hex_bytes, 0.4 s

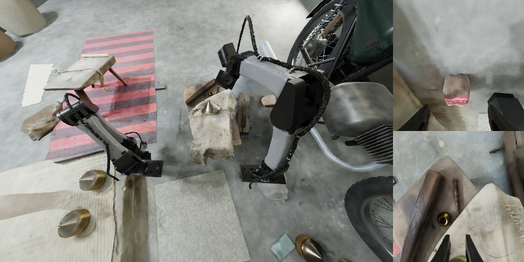R 137 490 504, -5 88 46, 89 25 -38, 20. L -399 824 121, 2 97 -26, 100 0 9, 71. Camera 884, -2 92 40, 100 3 0

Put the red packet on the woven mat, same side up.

800800800800800800C5D8037F97FC8008008003B4
